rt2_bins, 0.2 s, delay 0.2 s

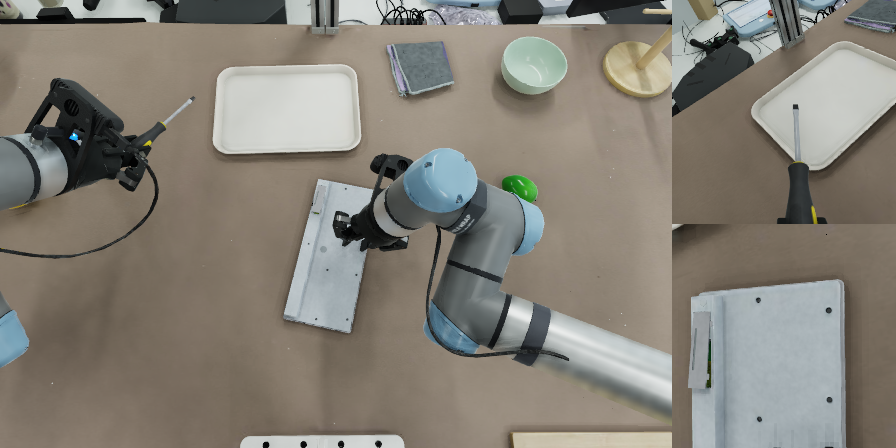R 448 -62 31, 6 29 -96, -21 -93 -29, 32. L 546 285 203, 61 -22 -76, -59 -77 -25, 24. Camera 190 -15 789, 36 -1 -93, -1 -100 1

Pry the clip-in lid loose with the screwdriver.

0 128 129 131 128 128 128 163 127 128 128 173 119 72 255
